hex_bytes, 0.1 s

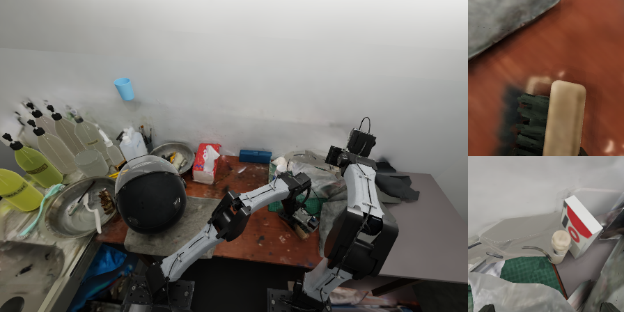R 441 591 548, 33 63 70, 91 -1 -41, 72. L 283 812 370, 38 87 -32, -76 9 -65, 39. Camera 837, 2 73 68, 100 -3 0

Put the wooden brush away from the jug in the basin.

80080080080080080036E8547EF7598127F97F0FFF
